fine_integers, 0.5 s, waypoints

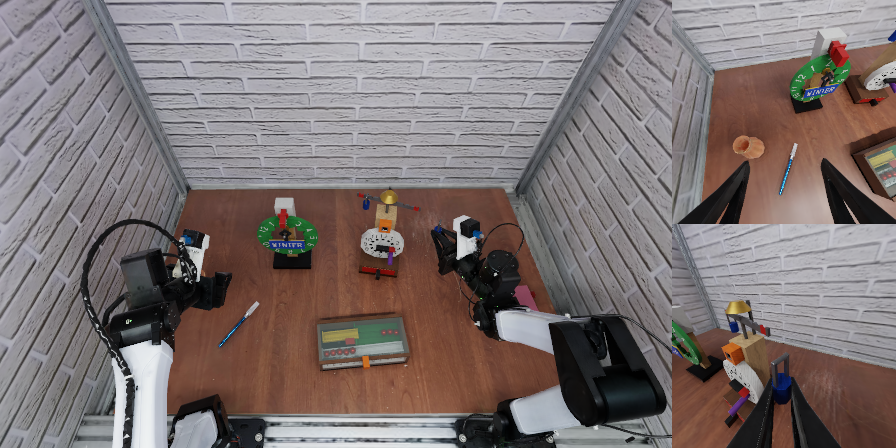R 406 -195 208, 89 45 -4, 45 -89 -2, 16. L 272 319 239, 76 -17 -63, -21 -98 2, 72. Camera -108 50 896, 62 0 -79, 0 -100 0
40560,-19513,20810,-20044,-4628,-19090,1649,27241,31936,23945,27324,-2743,13009,7248

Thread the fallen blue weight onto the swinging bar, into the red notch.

43224,-18408,21665,-19703,-4623,-19567,908,27224,31915,23920,27322,-2752,13001,7232
